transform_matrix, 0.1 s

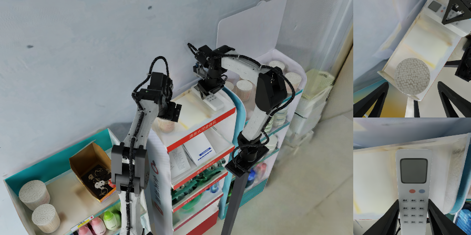R 273 -335 181, 20 -3 -98, -14 -99 0, 52. L 279 -91 237, 28 -48 -83, -87 -49 0, 93. Camera -357 443 1097, 50 -47 -73, -69 -73 0
right matrix: 0.969 -0.142 0.200 0.273 -0.138 -0.990 -0.033 -0.335 0.202 0.005 -0.979 0.181; gripper: 0.052
left matrix: 0.408 -0.869 0.279 0.279 -0.721 -0.495 -0.485 -0.091 0.559 -0.003 -0.829 0.237; gripper: 0.093

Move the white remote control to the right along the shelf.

right matrix: 0.972 -0.080 0.220 0.270 -0.077 -0.997 -0.018 -0.362 0.221 0.001 -0.975 0.186; gripper: 0.036
left matrix: 0.422 -0.864 0.273 0.291 -0.729 -0.503 -0.465 -0.106 0.539 -0.003 -0.842 0.204; gripper: 0.094
